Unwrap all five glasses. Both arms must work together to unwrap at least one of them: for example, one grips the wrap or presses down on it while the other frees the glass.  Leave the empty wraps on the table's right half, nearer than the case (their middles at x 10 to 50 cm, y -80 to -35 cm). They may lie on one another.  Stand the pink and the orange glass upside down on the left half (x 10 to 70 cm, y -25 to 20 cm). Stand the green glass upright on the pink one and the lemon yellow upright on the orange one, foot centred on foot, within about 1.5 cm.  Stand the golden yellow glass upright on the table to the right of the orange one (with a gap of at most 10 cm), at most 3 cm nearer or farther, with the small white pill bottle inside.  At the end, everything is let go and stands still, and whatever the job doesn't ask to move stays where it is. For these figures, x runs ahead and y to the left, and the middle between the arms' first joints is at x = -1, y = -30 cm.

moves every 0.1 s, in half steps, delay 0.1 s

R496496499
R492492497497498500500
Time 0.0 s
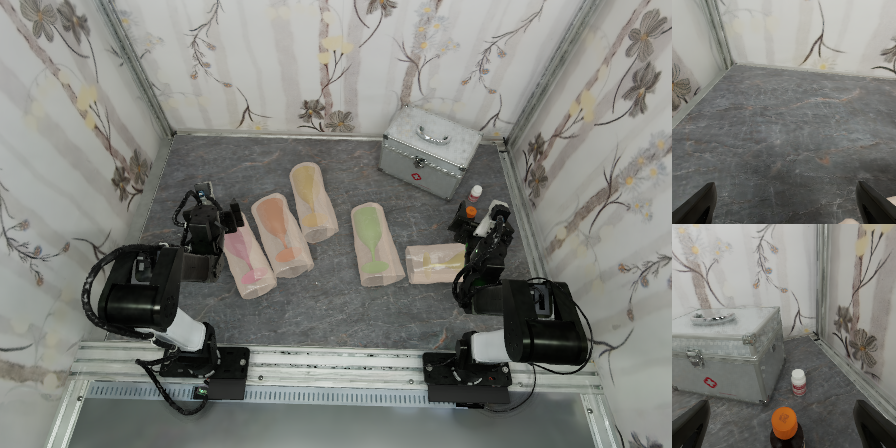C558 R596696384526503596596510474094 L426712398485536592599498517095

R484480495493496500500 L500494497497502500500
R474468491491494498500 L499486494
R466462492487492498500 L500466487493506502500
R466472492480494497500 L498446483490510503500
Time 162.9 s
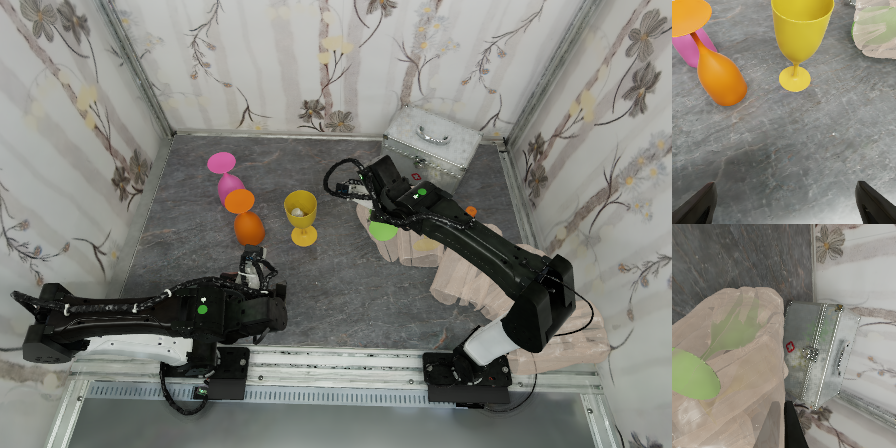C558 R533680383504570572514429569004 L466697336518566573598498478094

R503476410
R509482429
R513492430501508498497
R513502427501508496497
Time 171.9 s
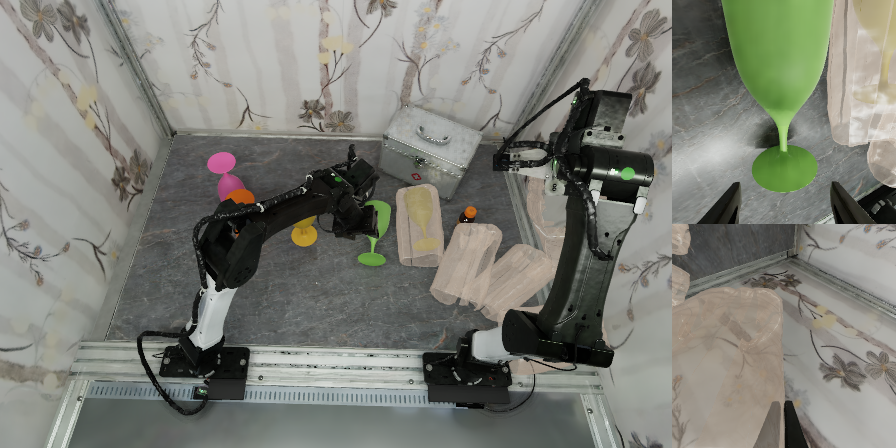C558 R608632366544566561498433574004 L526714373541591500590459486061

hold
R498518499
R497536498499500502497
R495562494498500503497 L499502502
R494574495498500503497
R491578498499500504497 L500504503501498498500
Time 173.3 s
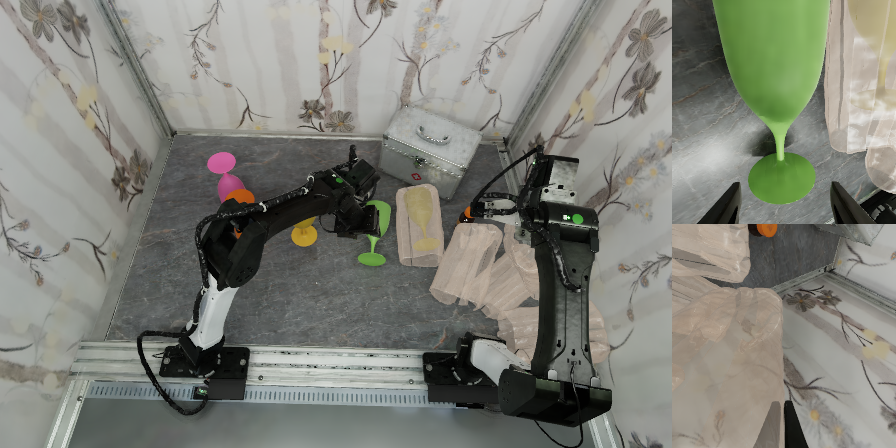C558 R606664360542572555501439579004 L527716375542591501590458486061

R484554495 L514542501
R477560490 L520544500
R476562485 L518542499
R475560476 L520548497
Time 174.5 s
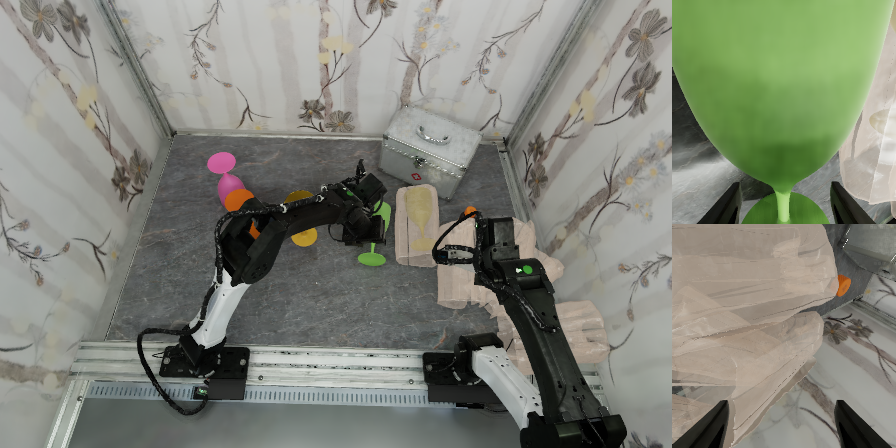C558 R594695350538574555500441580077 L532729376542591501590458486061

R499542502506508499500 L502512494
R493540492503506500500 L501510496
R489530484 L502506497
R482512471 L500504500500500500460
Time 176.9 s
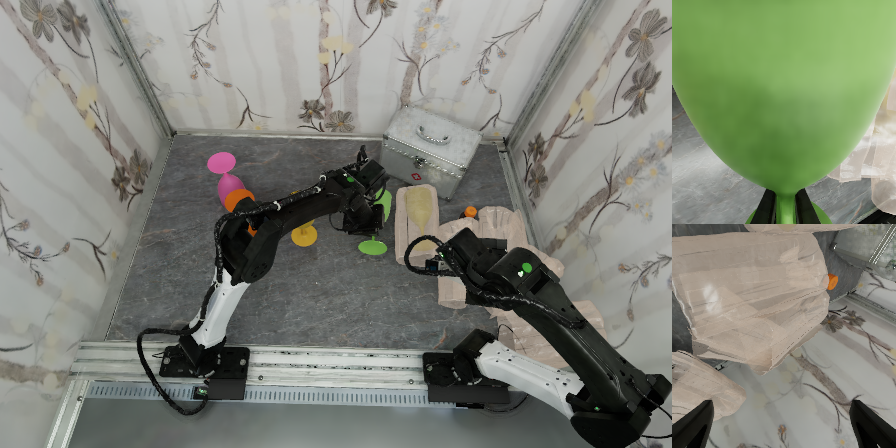C558 R585681338540573556502438579089 L532720378540591502591460487015

L503488500
L503490500
L501492498
L501492498
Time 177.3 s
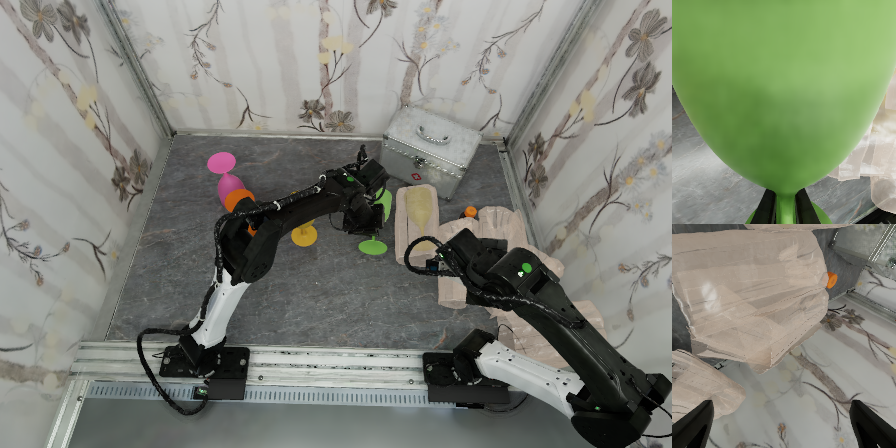C558 R585681338540572556502438578089 L532719378541591501591460487015

L503492500
L500492500
L500492500
L500494500
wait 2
L500504500
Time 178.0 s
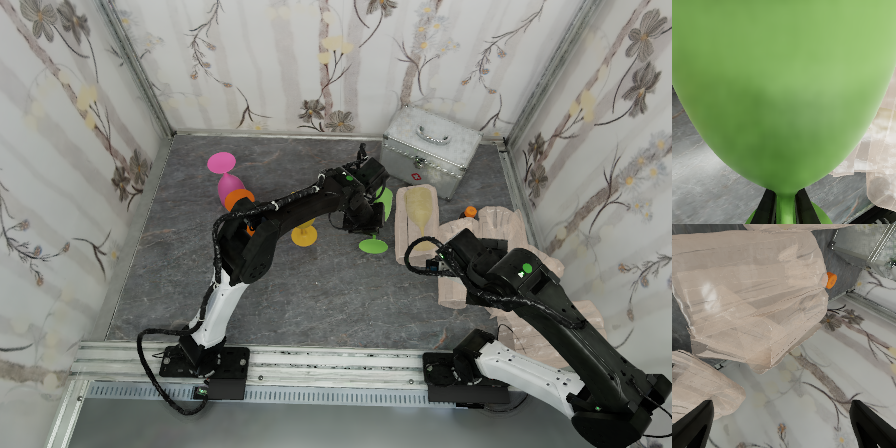C558 R585681338540572556502438578089 L532718378542591502590459487015

L500506500
L500504500
L500504500
L500504500
L500504500
L500504500
L500504500
L495490504504500498490
L488478506509500494490
L476452512518498486490
L470424520527498481490
L475416526531498479490
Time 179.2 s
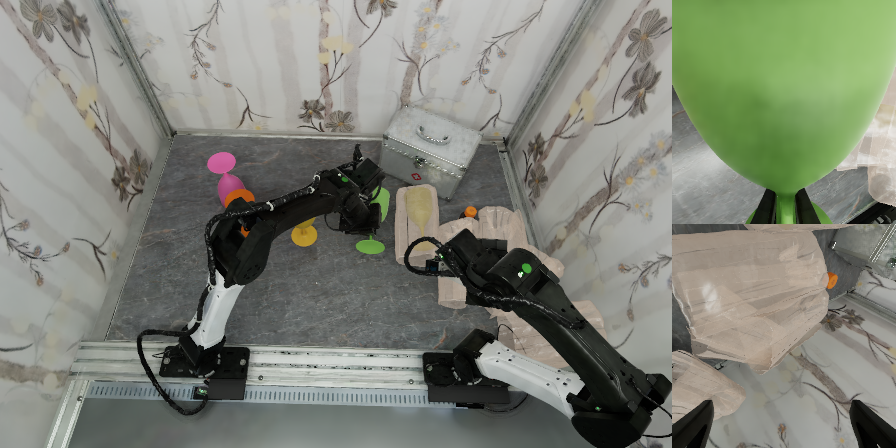C558 R585682338540572556502438578089 L530717377542591503590458487015

L480410533537500475490
L480416533538500476490
L477428530534500481490
L475422533536498479490
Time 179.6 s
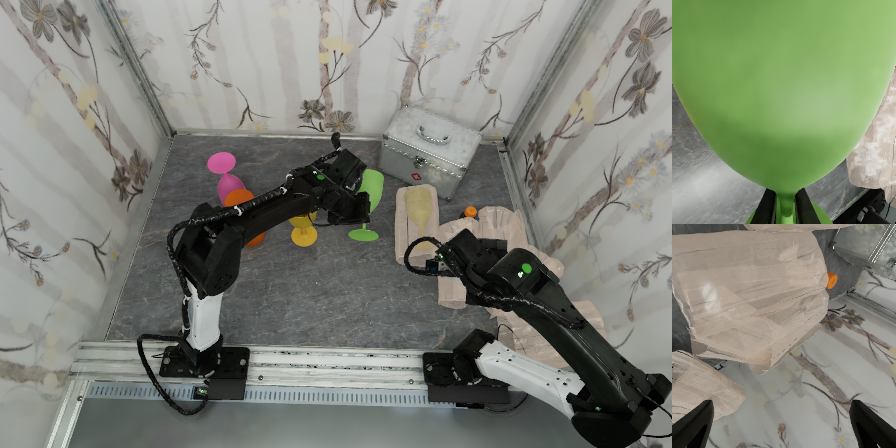C558 R585682338540572556502438578089 L524702380554583516584449481015

L475414536540498477490
L479426531536498479490
L477422533538498479490
L475418533540498477490
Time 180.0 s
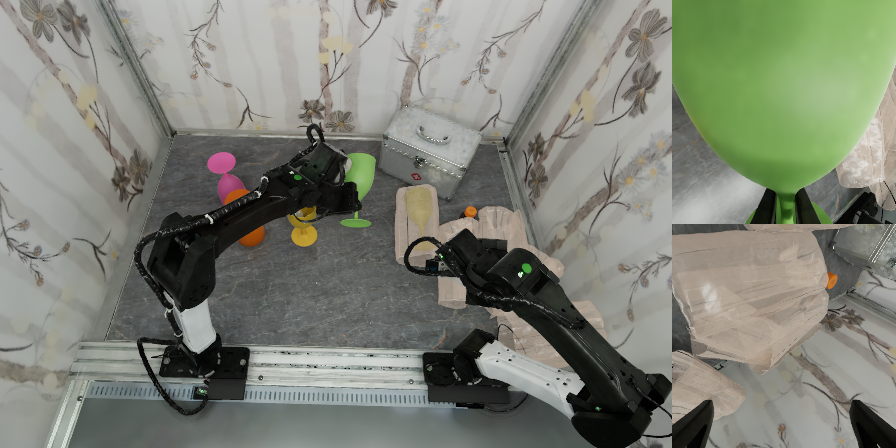C558 R585682338540572556502438578089 L519691382561574528579444474015

L474424531537498481490
L460426533542498481490
L449432534545500484490
L448448529540500487490
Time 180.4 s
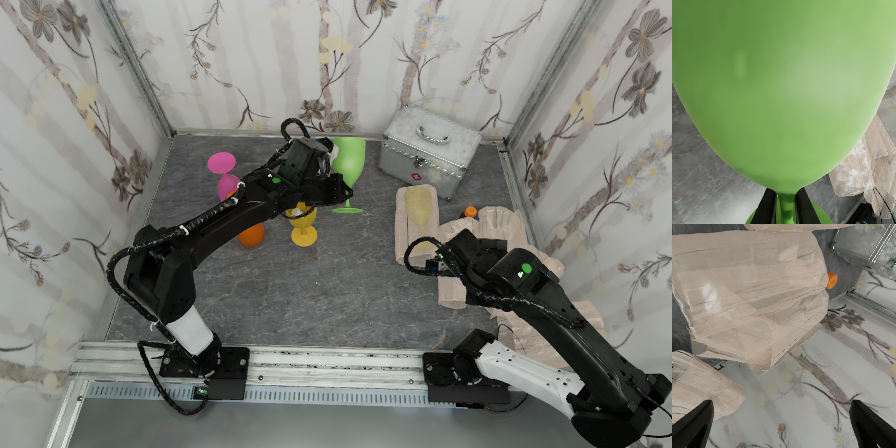C558 R585682338540572556502438578089 L512682385566563540575443468014

L444452531541500489490
L442454527543502490490
L443460522542504491490
R494506505503500500505 L436454525544502491490
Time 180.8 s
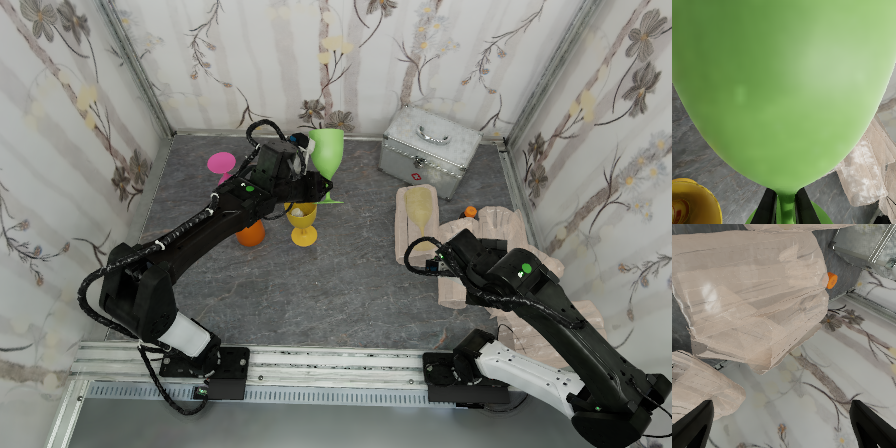C558 R585682338540572556502438578089 L502679388567556550574445462014

R486512512507500500505 L436450525549504492490
R484514515509502502500 L442452521546504492490
R472520527516504502500 L440452523548504493490
R461528538525506504500 L439450521548506493490
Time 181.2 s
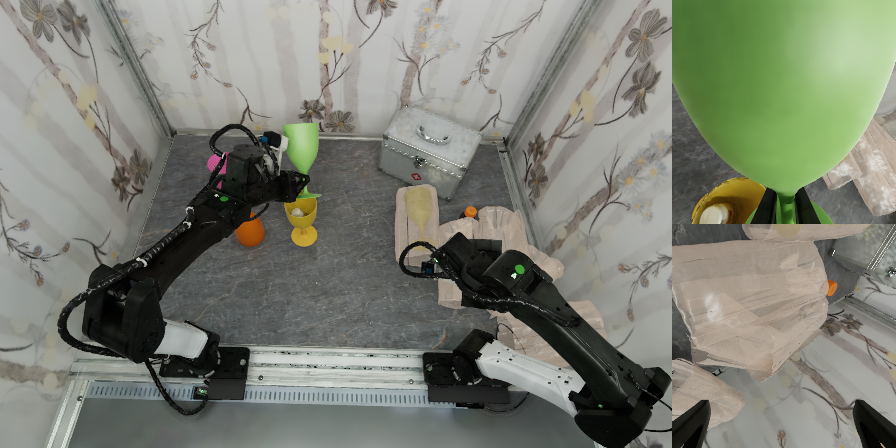C558 R583684339539572558501437577093 L487676391566544561574450455014

R457532543528506503500 L441452518546506495490
R454532548532508507500 L438452519549506495490
R450528553536510509500 L438450516551506496490
R457520547533508510500 L448454513545506497490
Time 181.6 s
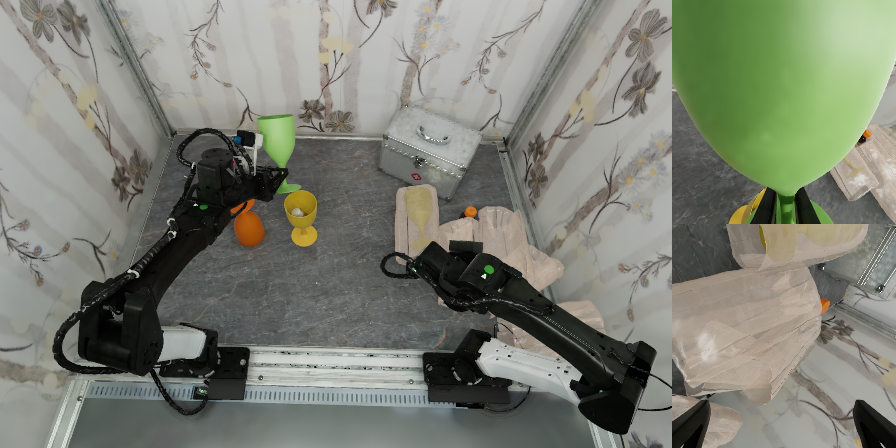C558 R577690343539567563500431573093 L476673394566534567574456450014

R456526552534510511500 L448458506547502501490
R455534556536510512500 L446464499552500504490
R466522545532508511500 L461470495545500504490
R468526546529508512500 L458474496547496508490
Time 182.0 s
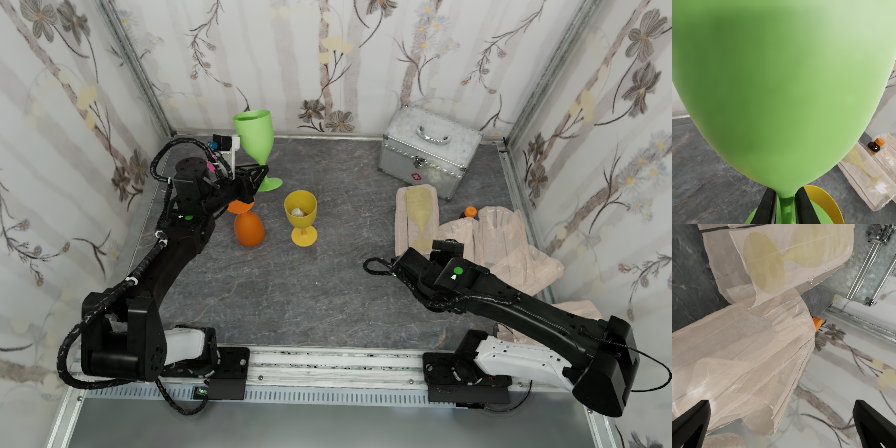C558 R571698349539560570502424564093 L464671395564522574576463446014

R470528550529510515500 L458476493549494512490
R477540550525510514500 L444482488552488514490
R484538548522508514500 L444482488552486514490
R490520543520508513500 L459474491546490512490
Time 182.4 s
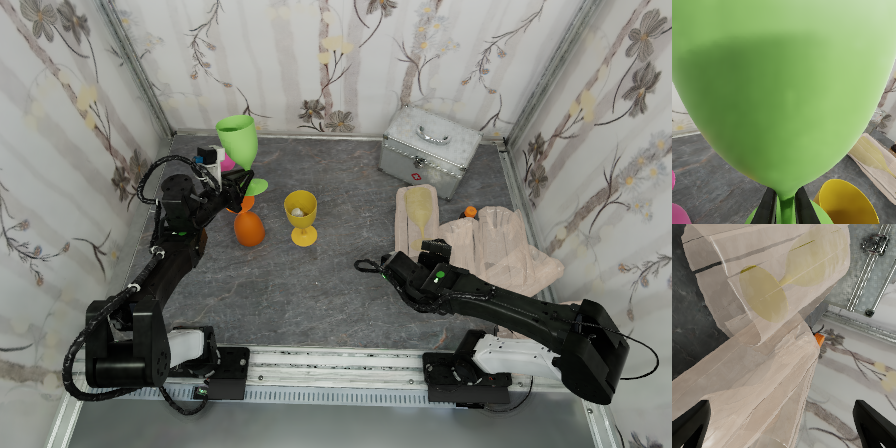C558 R566707355539555574507418557093 L454674393558512581581476446014

R491512538517506510500 L469470494542492511490
R493512535514504508500 L475466493540494510490
R500514530511504506500 L478474493534496508490
R501512526509504504500 L482480494528496509490
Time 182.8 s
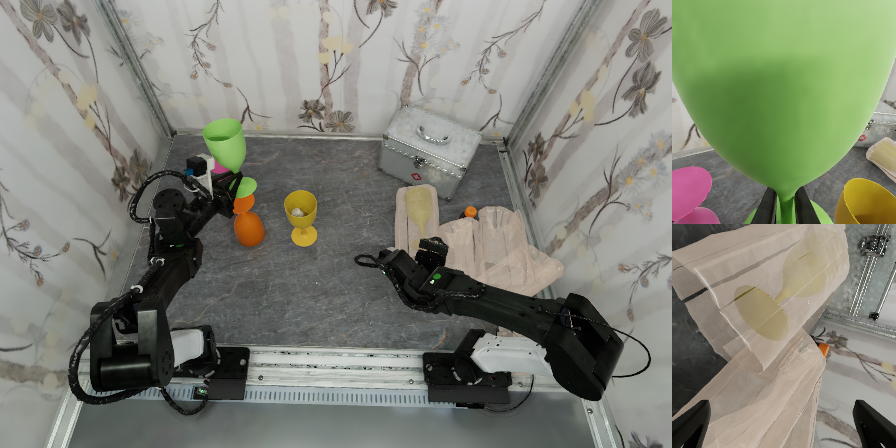C558 R565711359538552576513415552093 L448674392553503585584488448014

R497510523508502503500 L485484496524496508490
R498506519506502502500 L491488498518498506490
R500508517505502504500 L490494500516498505490
R501510518505504504500 L487498500515498504490
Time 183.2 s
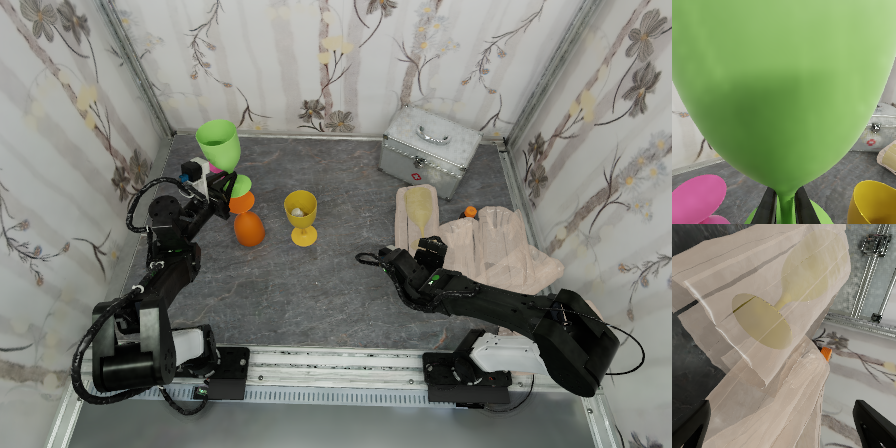C558 R565713361538551577514414549093 L446672391551497586586494449014

R502514517 L486500499514496505490
R500510513 L491498498512498504490
R500504510 L496494499510500503490
R501500508 L500494500509500502490
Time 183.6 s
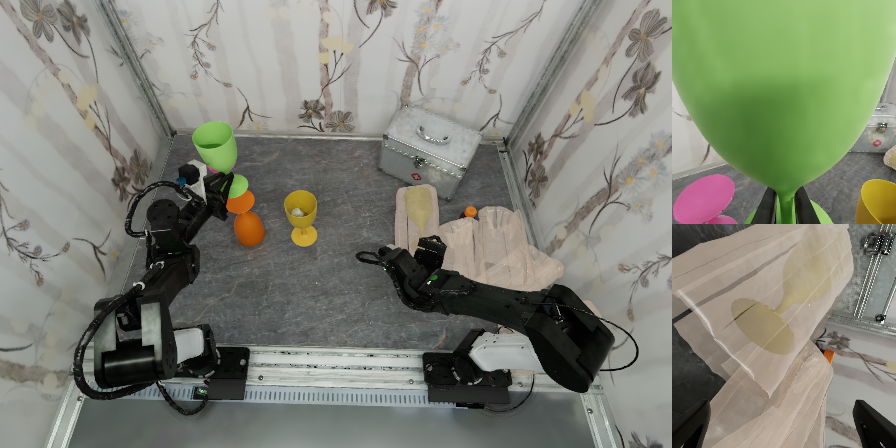C558 R565715363538550578515414548093 L444672391550495587586497450014

R502500507 L499498502506500502490
R504502505
R502502504
R502502504
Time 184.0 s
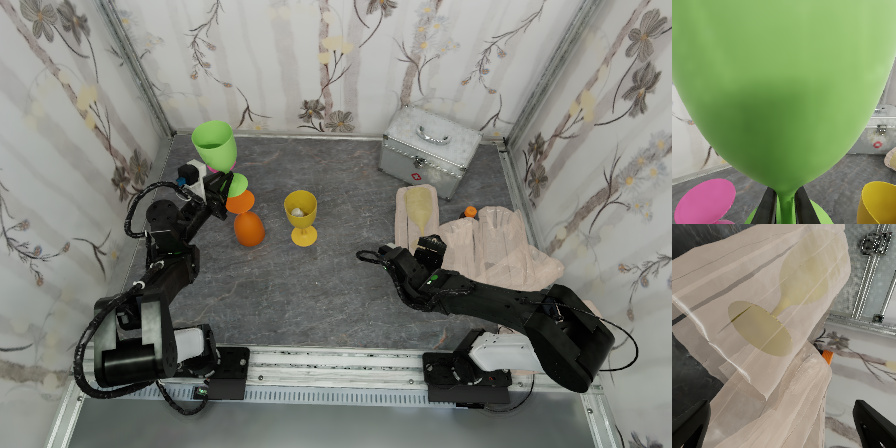C558 R565715363538549578516413547093 L444672391550493586586498450014

hold
hold
hold
hold
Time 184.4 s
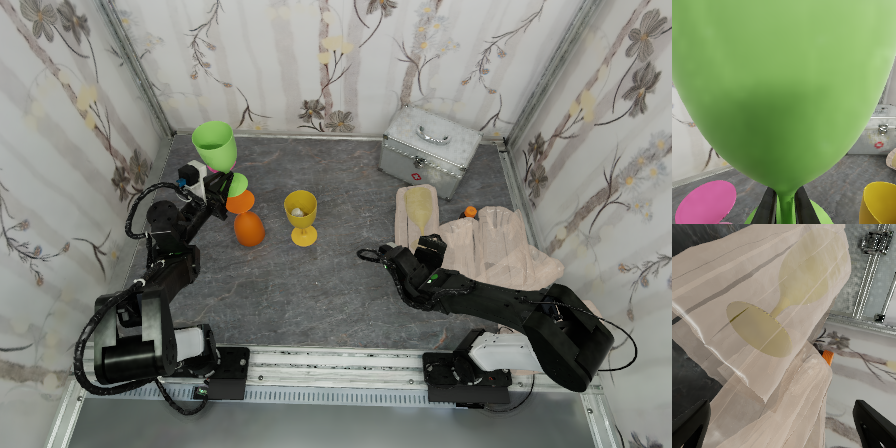C558 R566715364539550578516413547093 L444672391550492586586499450014

hold
hold
R497500500 L496504512
R493500500 L490506523
R488500503 L478506549
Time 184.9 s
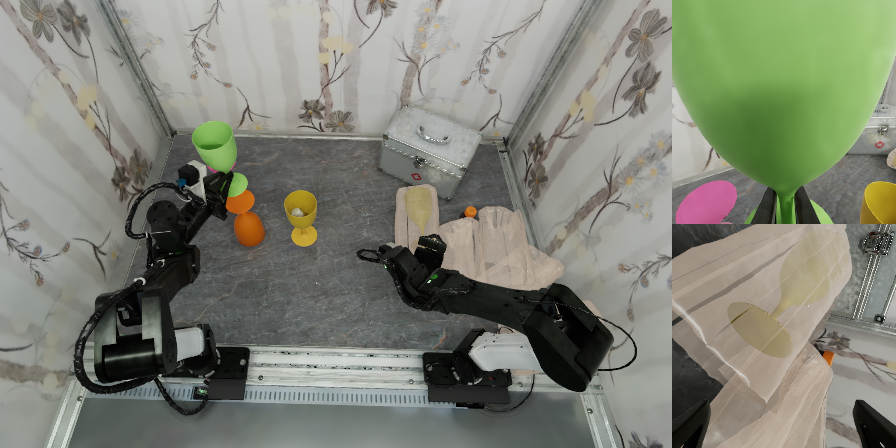C558 R566715364539550578516414548093 L444673392550493586586499450014

R484498505 L471494568
R482494507 L477478560509500502490
R486492515505502504500 L477474560512502501490
R490494520506502505500 L477476563512502501490
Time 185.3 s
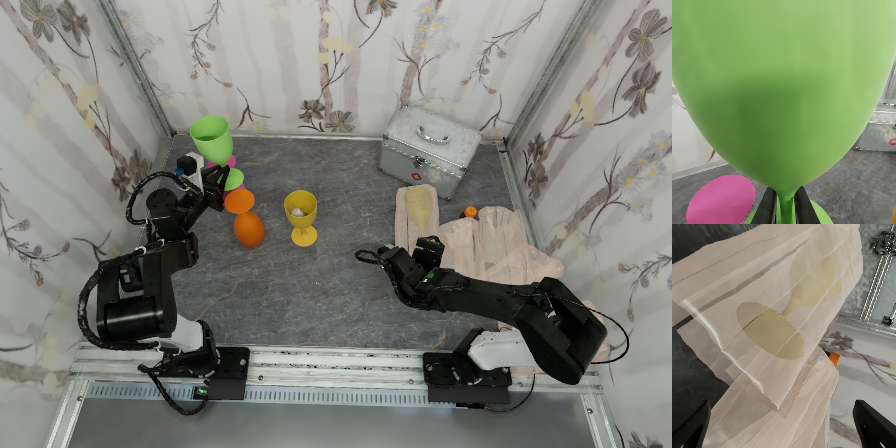C558 R565717364540551576515414550093 L439677401549496587587496451014

R493492520506502505500 L479478554512502501490
R495494524506502505500 L477482557509502502490
R498498526505500504500 L476482562507502500490
R499500524 L477480563507502500490
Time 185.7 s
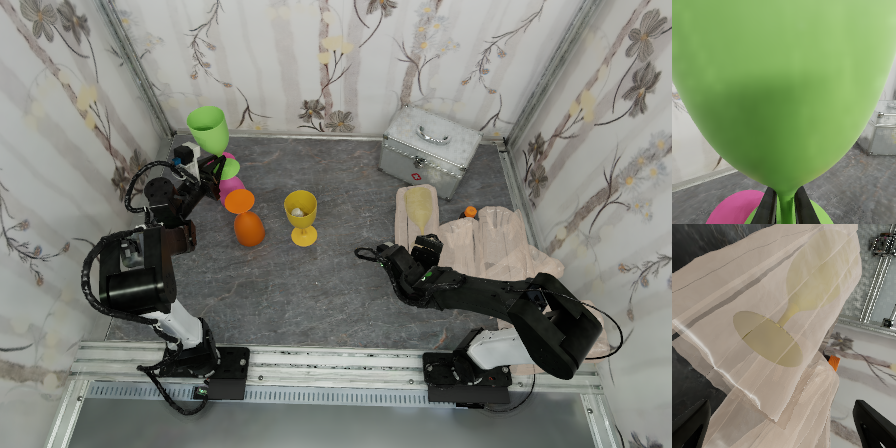C558 R565718366540550576516414548093 L435678411549495587587498451014

R501504526 L477492560
R502508527 L479502554
R507514530 L485514544
R506514532 L491522528
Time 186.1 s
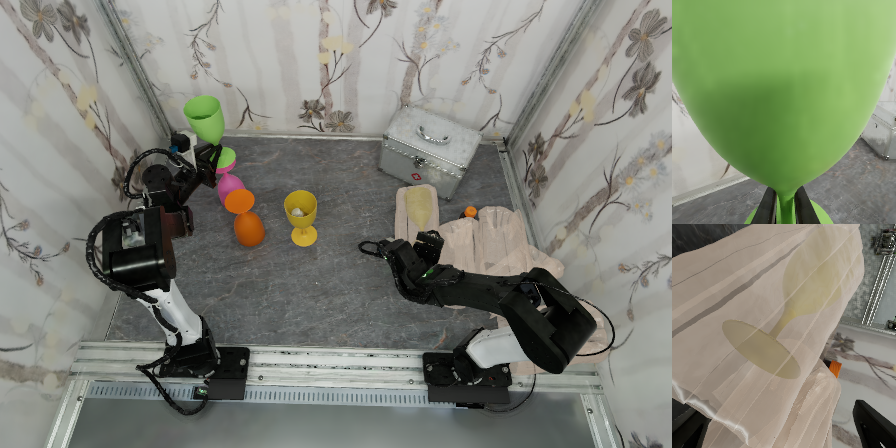C558 R567720369541550576517414548093 L431680420549494587587499451014

R505512534 L499518512
R502510534505496504500 L501512506506502499490
R499508534505496504500 L500508503507502500490
R499506532505496504500 L500510503
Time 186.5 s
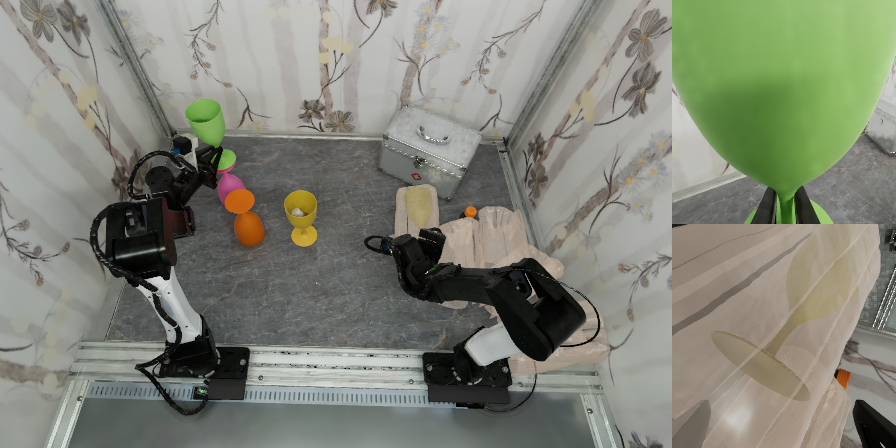C558 R569723373541551576516414549093 L430684422550494587587499450014

R496500525505496504500 L502510501
R494496518505496504500 L500508500
R490486510506496499478 L500504500
R490480503508498496478 L500504500
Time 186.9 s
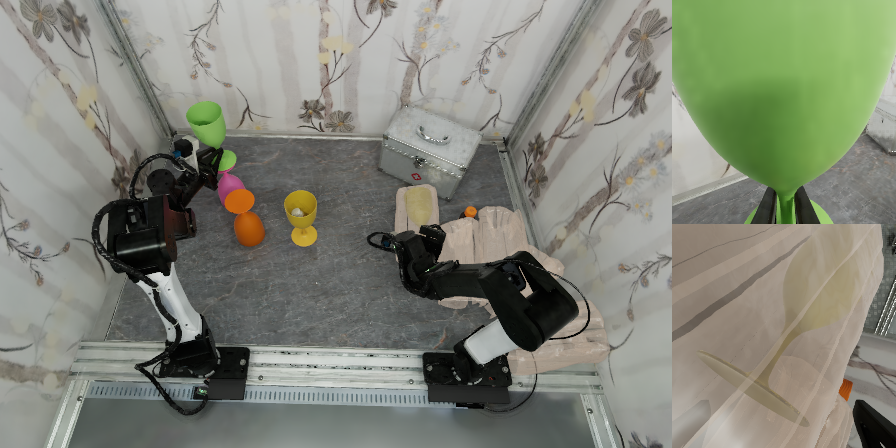C558 R570724376540550576517414548088 L430685422550492586587500450014

R488470499509500492460 L500506500
R491460496513502490469 L499506502
R488448496515502486460 L500508503497500498540
R488442496516502485467 L500506503497500498540
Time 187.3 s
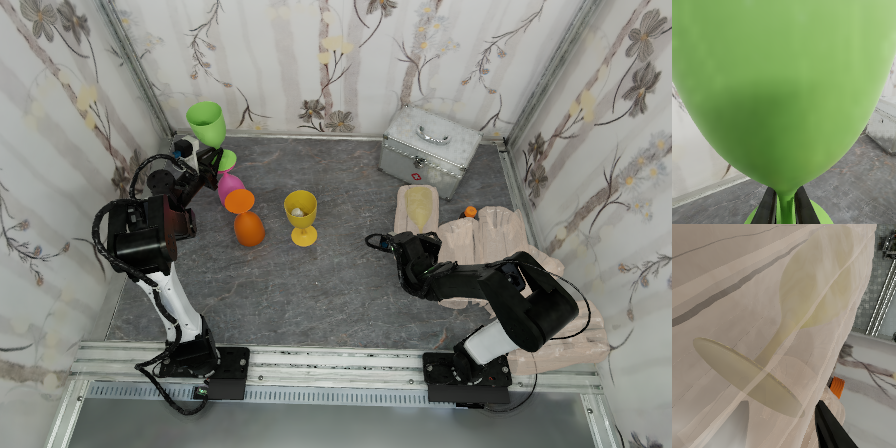C558 R569723376541548577514413547043 L430685422550491586586501450014

R482436507517502480468 L502504501497500498540
R476452509507498475482 L500504503497500498523
R469470514491492466493 L499502502497500498517
R465474523485490464495 L499498502497500498507
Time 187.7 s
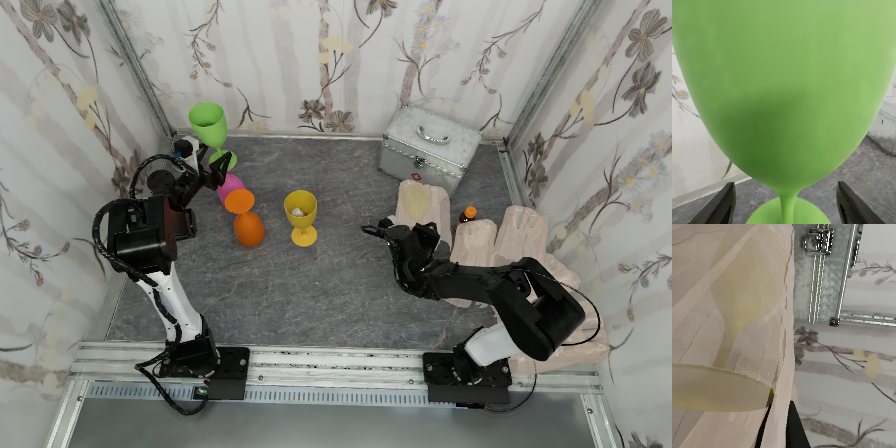C558 R567708379548530582512405527006 L430685422550491586586501450071

R458464536479484472495 L495496494
R453462539472478481495 L491492486
R454462538467476487496 L481488466
R458464536465476493496 L474484448
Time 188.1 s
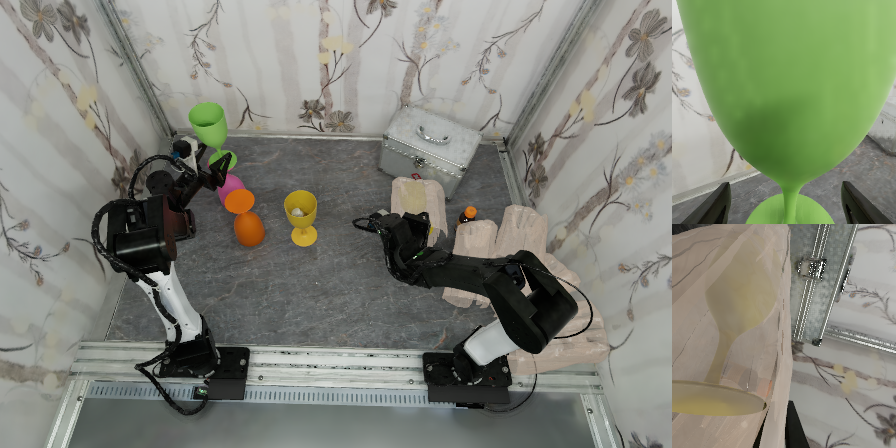C558 R562704384547530583500406534005 L430686422550492586587500450075

R470478523471482495496 L468470433
R482490511475486496496 L467460427
R488502499482490497514 L474458425
R494504498488494496506 L482460424503506502500
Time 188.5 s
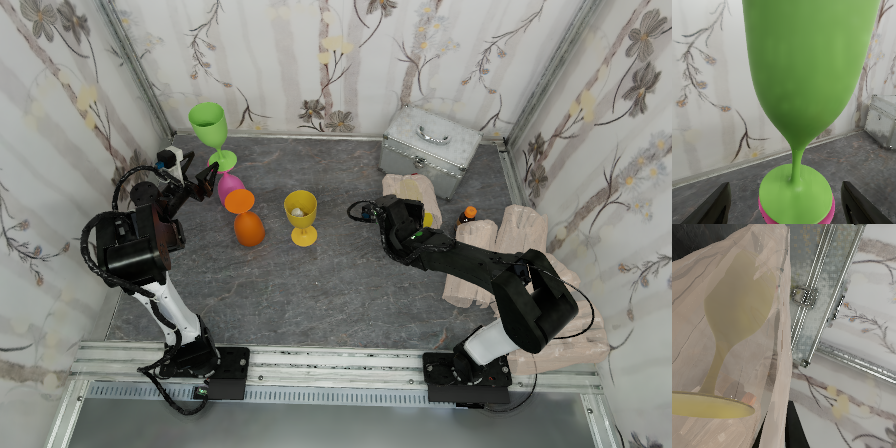C558 R556698389540540583495411545005 L423685414548493588588497452075

R496498499494496498500 L510468430498506503519
R495492504 L532476434491506506519
R495490504499500502489 L555490444484504505511
R496490505499500502489 L563504450478502506500
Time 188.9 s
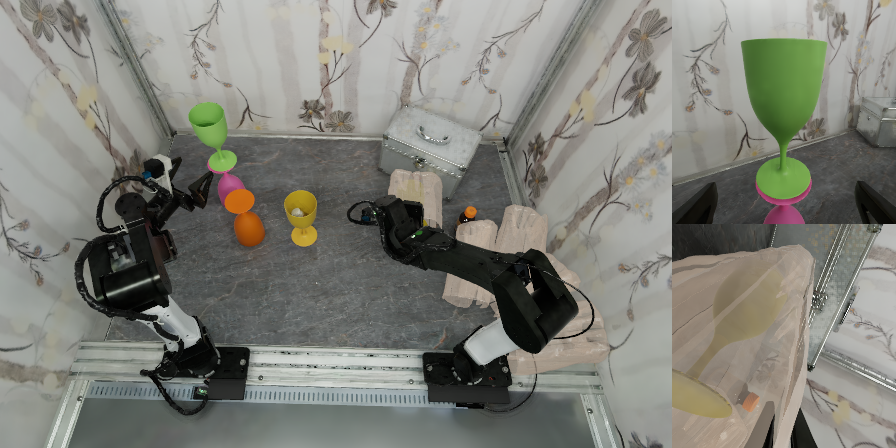C558 R556700389539543581493413549009 L422679401548493587588499452094

R496484512493498500495 L567518458474502505500
R497480518488498499495 L561528463472498504500
R494464531481498498495 L554532465469496504500
R492456537474498498495 L554536465469494504500
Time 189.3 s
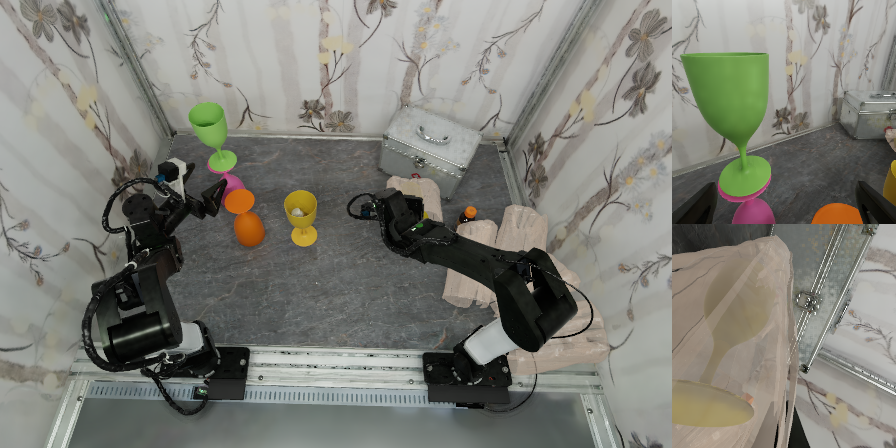C558 R556696391539546580493415552006 L433676394551501586586499449094

R492456537470496497495 L554538465468492506500
R496464532467496497495 L553540463466490505500
R498478519466496495495 L551544463465490506500
R499484512466496495495 L549544462465488506500
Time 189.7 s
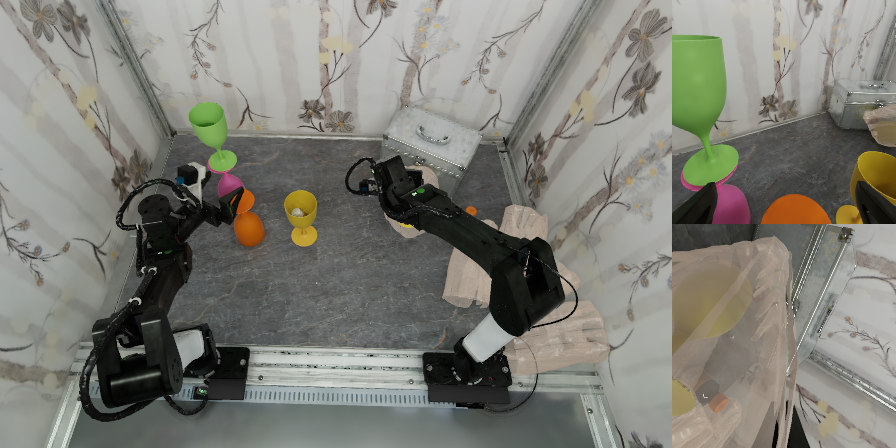C558 R554686399538554575493421561006 L443677388551510585586495449094

R501486486474496495495 L546546462466488509500
R504482465481496496495 L546542462466488509500
R506476442488498496495 L542536461468486509500
R506460429494498498495 L541526463471486508500
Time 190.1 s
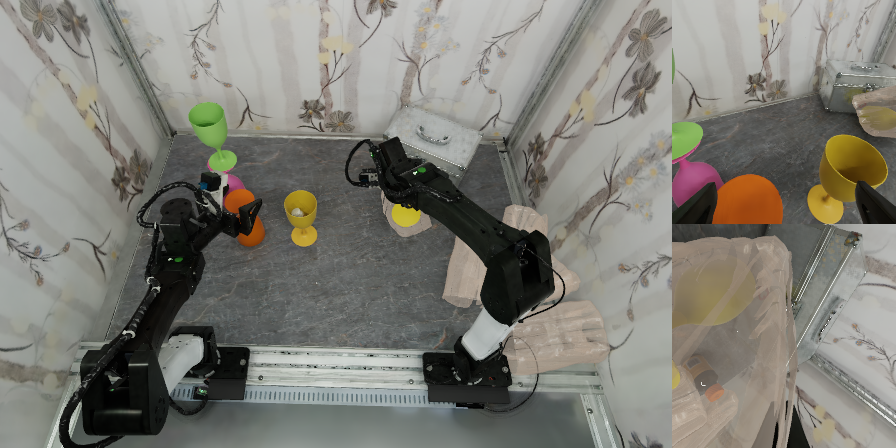C558 R554684400538562568491429570006 L454682382550524583587491451094

R507450415 L539514465474486508500
R508454403505498504495 L538508466474484508500
R512472421 L524504475481484506500
R516490419502500497495 L519506474481484506500
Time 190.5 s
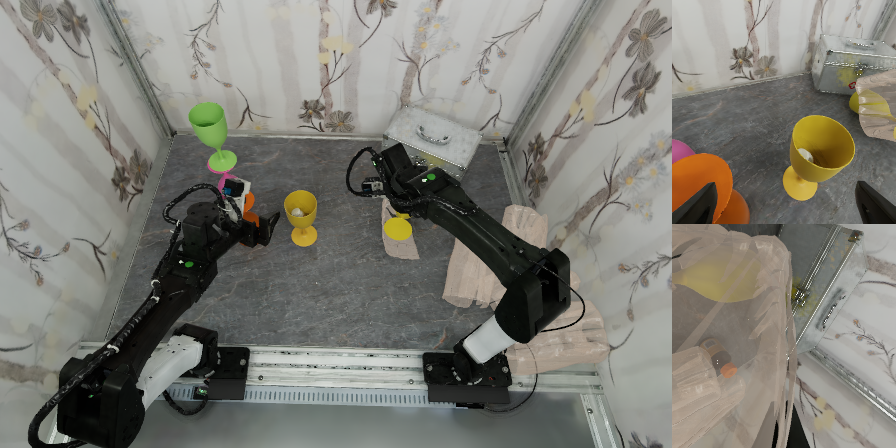C558 R554678390536563568490430570006 L462685376549535580587488452094

R517498418 L521506473482484507500
R516500416502500497495 L526498472484486505500
R518492413 L537498468482488507500
R520488410507502500495 L538502466478484506500
